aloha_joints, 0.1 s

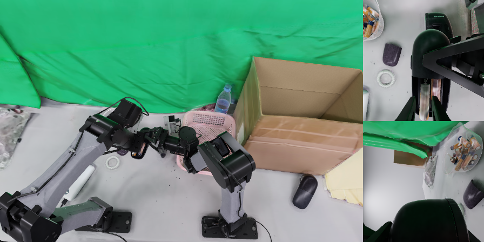R joints 33 109 34 71 -42 79, 293 100 138, 26 97 -4, 12 -8 -99, 77. L joints -26 69 66 -67 -2 -15, 237 126 187, 33 -11 -94, -19 -98 5, 22. Camera -109 -40 877, 55 0 -84, 4 -100 2
[-0.457, 1.197, 1.156, -1.165, -0.031, -0.257, 0.24, 0.571, 1.901, 0.600, 1.241, -0.740, 1.379, 0.83]

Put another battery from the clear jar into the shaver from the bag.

[-0.474, 1.232, 1.198, -1.257, -0.012, -0.270, 0.23, 0.571, 1.901, 0.600, 1.241, -0.740, 1.379, 0.39]
